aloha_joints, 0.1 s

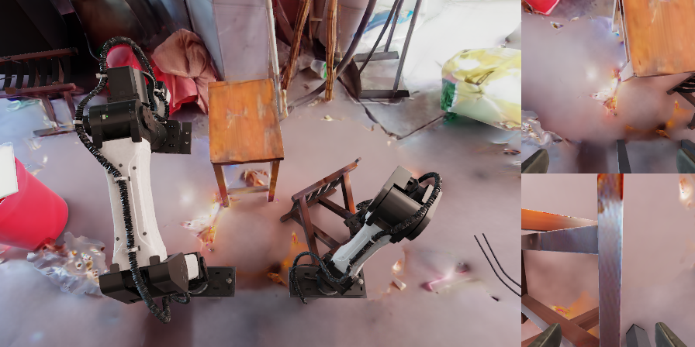R joints -40 108 22 7 2 19, 169 -330 -166, 13 -15 -98, -86 -52 -3, 70. L joints 12 77 97 -84 5 12, 271 221 243, 45 1 -89, -2 -100 -1, 94. Camera -108 -1 821, 45 1 -89, 1 -100 0
[0.206, 1.337, 1.693, -1.471, 0.089, 0.205, 1.00, -0.704, 1.882, 0.382, 0.125, 0.030, 0.326, 0.74]

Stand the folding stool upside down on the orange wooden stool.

[0.206, 1.337, 1.693, -1.471, 0.089, 0.205, 1.00, -0.705, 1.888, 0.382, 0.129, 0.030, 0.326, 0.74]
